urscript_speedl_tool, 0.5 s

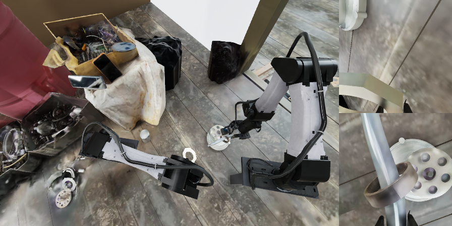R 294 805 257, -29 96 -6, -18 1 98, 20. L 35 901 134, 39 75 54, -35 66 -66, 17. Camera 1001, -7 89 45, 100 7 0

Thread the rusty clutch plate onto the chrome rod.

speedl(in_tool([0.000, 0.000, 0.000, 0.00, 0.00, 0.00]), a=5) # right
rq_move(255) # right
speedl(in_tool([0.053, -0.075, 0.016, 0.60, 0.18, -0.33]), a=5) # left
rq_move(255) # left
